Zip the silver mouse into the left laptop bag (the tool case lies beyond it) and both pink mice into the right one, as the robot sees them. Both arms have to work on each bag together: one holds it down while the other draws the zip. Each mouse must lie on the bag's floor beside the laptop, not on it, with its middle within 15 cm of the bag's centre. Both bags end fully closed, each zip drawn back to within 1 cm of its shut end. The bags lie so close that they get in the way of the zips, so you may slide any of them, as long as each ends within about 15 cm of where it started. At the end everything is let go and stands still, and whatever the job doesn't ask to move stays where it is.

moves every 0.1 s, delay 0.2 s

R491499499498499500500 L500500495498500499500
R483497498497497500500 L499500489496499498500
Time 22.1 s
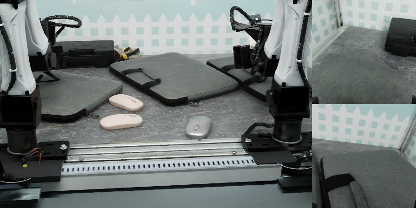C525 R574600564504513599598482498092 L408603558463528589592502538093

R473494497494494501500 L499499483493499496460
R469492498492493501500 L498498480491498494460
R467493499488492501486 L498503478488497492471
R465496499485492501486 L499508477484497491492
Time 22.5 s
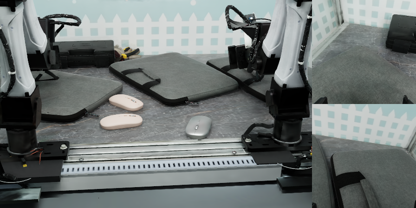C525 R566599562497517598598482506092 L408601555463532587592501538054

R464501497481491500492 L498510478483496490495
R461504495479490500500 L498507478483495489500
R458504493477489499500 L497507476482493489500
R455504492476488498500 L496508473481493488500
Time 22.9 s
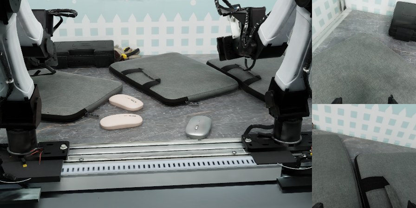C525 R555595562487526596597484518079 L408602550464544582592500540046

R451502490475486497500 L496508470480492488500
R449500489474485496500 L495508468479491487500
R445503487472484495500 L496508465478489486500
R443506485471483493500 L496508463477488485500
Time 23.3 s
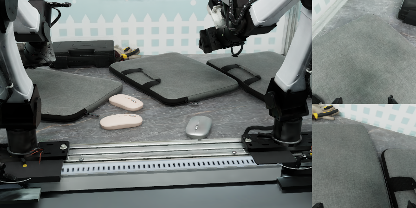C525 R540592562475544586593487534079 L407603544465561571589498545045

R441507482470483492500 L496509458475486484500
R441505481470483490500 L496511454473484484500
R448504481475487491500 L495518456474485485500
R457504481479490492500 L494524459476486487500
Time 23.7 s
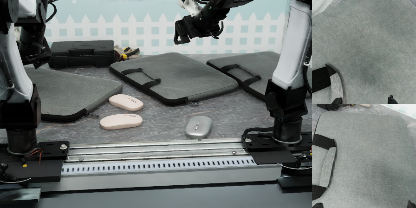C525 R520589561463564567584492554079 L406604535468578554583496555045

R478508482485495494500 L496520468483490491500
R493508487489498495500 L499509481490494495500
R501506492493500497500 L500500491496497497500
R501502496496501499500 L499498496498498499500
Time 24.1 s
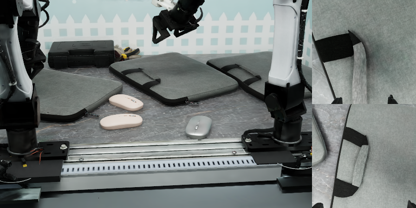C525 R506588557461577551577496564079 L404610525472590532576500565045

R498498499 L498497497
R498498500 L498496498
R497497500 L498496498
R497497500 L498496498
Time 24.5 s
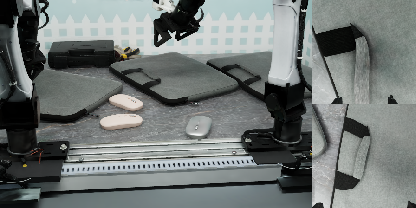C525 R507590556463580548577497564079 L404611524473591530576501565045

R497497501 L498496499
R497497501 L498496499
R497497501 L498497499
R497497501 L498497499
R497497501 L498497499
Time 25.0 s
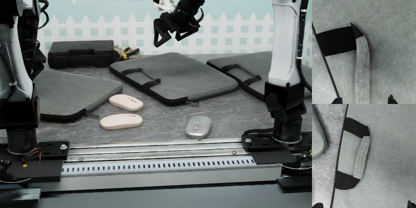C525 R507590556463580548577497564079 L404611524473592530576501565045

R497497501 L498497499
R498499500 L498497499
L498497499
L498498500
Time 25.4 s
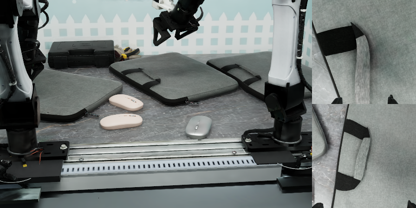C525 R507589556463579548577498563079 L404611524473592530576501565045

L498499499
hold
hold
hold
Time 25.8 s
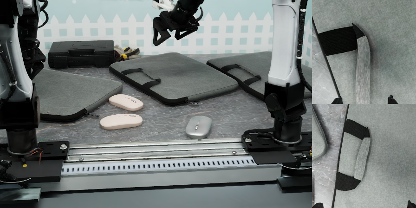C525 R507589556463580548577498563079 L404610524473592529575501566045

hold
R494503487499498499500
R490505475499497499500
R483511456498495498500
R482517442498494498500
R481519437499494498500
R481518440501495499500
